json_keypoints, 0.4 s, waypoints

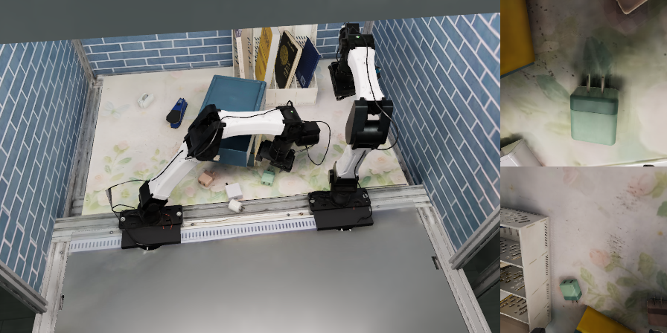R 278 -332 252, 33 0 -95, -95 -2 -33, 60. L 112 -93 89, 18 18 -97, -37 -90 -24, 71. Camera -696 67 1150, 61 -7 -79, -11 -99 0
{"right": {"points": [238.7, -331.6, 365.3, 315.6, -331.1, 264.8, 240.0, -332.7, 238.8]}, "left": {"points": [90.6, -115.1, 205.2, 95.4, -134.4, 78.4, 128.7, -52.5, 99.9]}}

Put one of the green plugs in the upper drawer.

{"right": {"points": [238.7, -331.6, 365.3, 315.9, -331.2, 264.9, 239.9, -332.6, 238.7]}, "left": {"points": [91.4, -120.2, 192.8, 93.0, -140.0, 66.0, 125.5, -57.4, 86.2]}}
